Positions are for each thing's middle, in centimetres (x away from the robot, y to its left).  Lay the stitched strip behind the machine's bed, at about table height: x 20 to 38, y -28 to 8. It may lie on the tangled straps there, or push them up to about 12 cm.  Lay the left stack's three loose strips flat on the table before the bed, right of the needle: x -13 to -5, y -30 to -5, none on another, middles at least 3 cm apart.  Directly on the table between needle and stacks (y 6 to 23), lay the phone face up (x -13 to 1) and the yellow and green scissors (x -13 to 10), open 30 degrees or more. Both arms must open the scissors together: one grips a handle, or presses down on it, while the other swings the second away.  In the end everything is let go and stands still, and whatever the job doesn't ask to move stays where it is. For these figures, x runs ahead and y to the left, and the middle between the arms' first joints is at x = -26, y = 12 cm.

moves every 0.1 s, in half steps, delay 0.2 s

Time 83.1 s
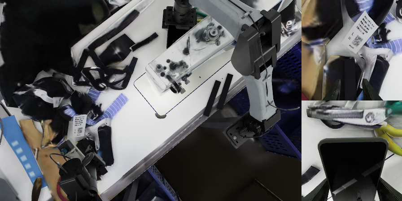C585 R527684336501600498599499489074 L442677224471580552584496554036

R486482492502498501490 L500500503
R471464485502494504490
R427452467507484511490
R385452448512476517490
R357464426512468520490
R350474415511466522490
R354484413511468519490
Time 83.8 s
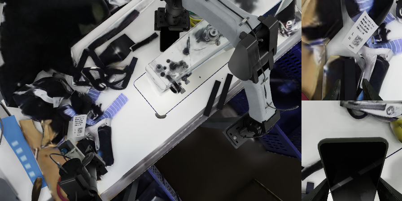C585 R512677329496600503600504502074 L442677224471580552584496554036

R361488411512468517490
R370500403513466513490
R378516394511464506490
R400532378511462499490 L500520497493498497500
R416548371513458493490 L503540493485498496500
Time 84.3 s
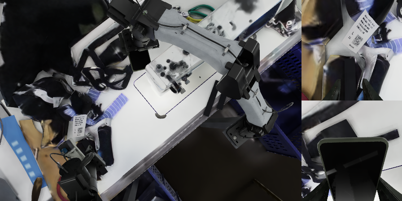C585 R480668306478597511593518533074 L442678224471581551584496554036

R458564358511454483490 L504550488482498493500
R491574352512452476490 L504546488482498493500
R540574355508452471490 L504536488487500494500
R565544365510452475490 L506528489490500497500
R593518382508452481490 L506524487491500498500
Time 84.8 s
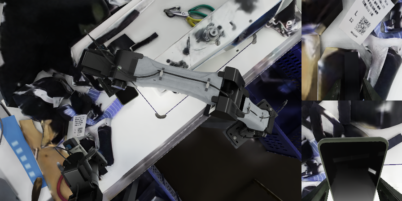C585 R474678274485598508577507563074 L443686223474587542584499554036

R604512394504452483490 L507522485491500498500
R622524403499452479490 L506516487493500497500
R629536406496454476490 L506516487494500498500
R629550414493456477490 L506516487494500498500
R624558420489458478490 L506514487494500498500
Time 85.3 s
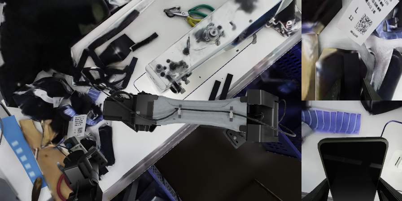C585 R495679253493600506556499583074 L443687223474587541584499554036

R592568443490468484490 L506514487494500498500
R565574460493478487490 L506514487494500498500
R538568479496488489490 L506512487494500498500
R528560487496492489490 L504512488
R519546492498496490490 L504512488496500499477
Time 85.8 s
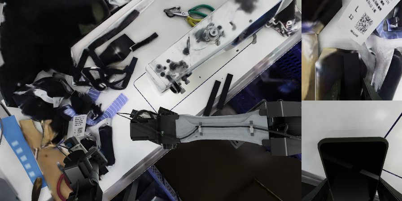C585 R510688243499600502539499592074 L443687223474588541584499554036

R522540492498498490490 L505510491496500499477
R523538493497498487490 L506512489494500498488
R523536493497498487490 L506510489496500499494
R522534492497498487490 L505508491497500497494
R523534493497498487490 L503508493497500497494
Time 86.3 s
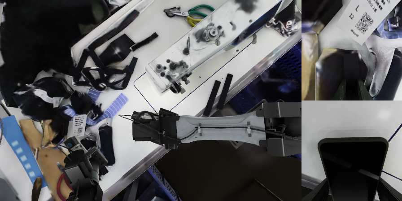C585 R510689242497600501538500592074 L442687222474588541584500554019

R519532495499500489490 L502502494500500500504
R514526496499500492490 L501496496503500500500
R505514497 L500482500507500501500
R501504498 L499468504513500503500
L496442515521500506500
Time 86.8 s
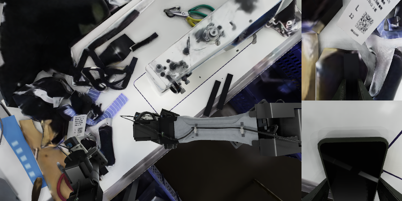C585 R513693242502600501538499593074 L443687222474587541584500555019

L492418522531500509500
L490424528529500508500
L489438530525500507500
L491456524516500505500
L490460522516498505500
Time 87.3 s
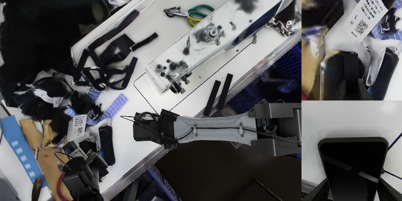C585 R513693242502600500538499593074 L443682221472584546584498554019

L490460522516498505500
L490460522516500505500
L491464521513500506500
L492472519510500503500
L492478517507500503500
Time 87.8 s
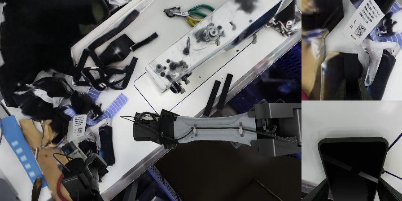C585 R513693242502600500538499593074 L443680222472583549584497554019

L493480515506500502500
L496484512
L497488507
L499494504
hold
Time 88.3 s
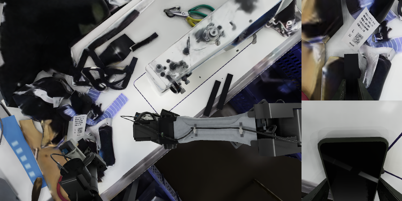C585 R513693242502600500538499593074 L442677224471581551584496554019

hold
hold
hold
R500500500500500500517
R500500500500500500517
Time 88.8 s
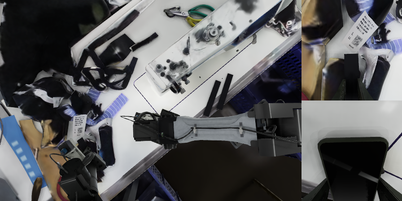C585 R513693242502600500538499593074 L442677224471580552584496554019

R500500500500500500513
hold
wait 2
R497478500
R497454500
R449436513506490505500
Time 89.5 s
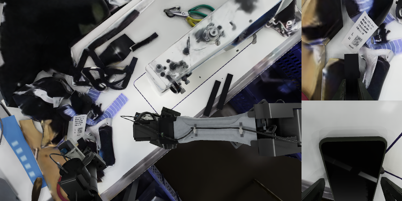C585 R513693242503600500538499593090 L442677224471580552584496554019

R396426527512482514500
R360444556516476518491 L501478498
R365472584522472510491 L501452498
R386488622520474504489 L540432517502510504500
R403486645519476502493 L579424533501522506500
